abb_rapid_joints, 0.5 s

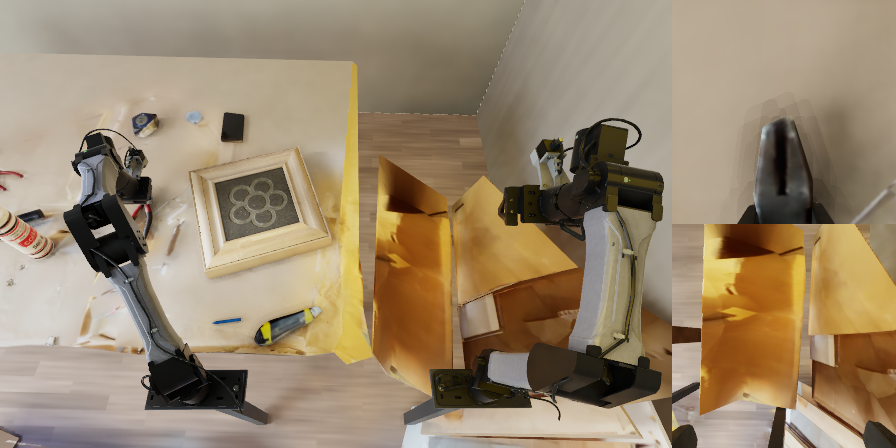R joints -14 77 99 -85 -6 -11, 275 -356 313, 44 2 -90, -2 -100 -3, 92. L joints 27 147 130 -59 7 26, 497 544 23, 25 0 -97, 0 -100 0, 27. Camera -121 16 936, 51 -1 -86, -1 -100 1
T_ROB_R: MoveAbsJ [-14.0,77.5,98.5,-85.2,-6.3,-10.9], vmax, fine, tool0;
T_ROB_R: g_MoveTo 92.0;
T_ROB_L: MoveAbsJ [27.2,147.1,130.2,-59.4,7.1,25.7], vmax, fine, tool0;
T_ROB_L: g_MoveTo 26.6;

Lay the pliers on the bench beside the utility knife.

T_ROB_L: MoveAbsJ [23.8,130.2,120.1,-66.8,8.3,31.7], vmax, fine, tool0;
T_ROB_L: g_MoveTo 0.0;
